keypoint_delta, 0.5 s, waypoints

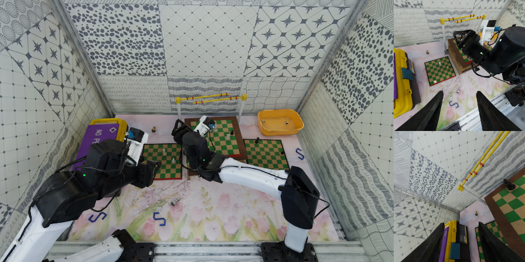R -48 579 493, -29 14 95, 57 82 5, 57. L -139 511 292, 39 62 68, 91 -13 -40, 57. Camera 879, 1 78 63, 100 -1 0

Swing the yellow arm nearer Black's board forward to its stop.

R633504557544450507471486501 L556540561483364575507456529
